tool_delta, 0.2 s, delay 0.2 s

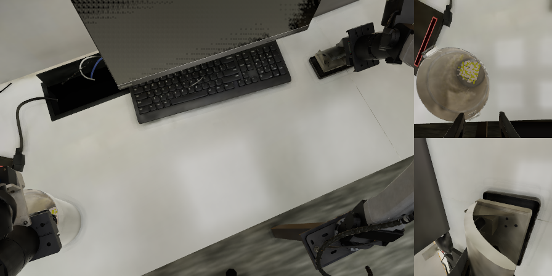R 355 698 450, -20 85 49, 31 52 -79, 25. L -292 555 7, -18 93 32, 95 8 32, 40. Camera 761, 0 96 29, 100 0 0

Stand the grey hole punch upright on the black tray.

R497512512499500501494 L500500500500500500501
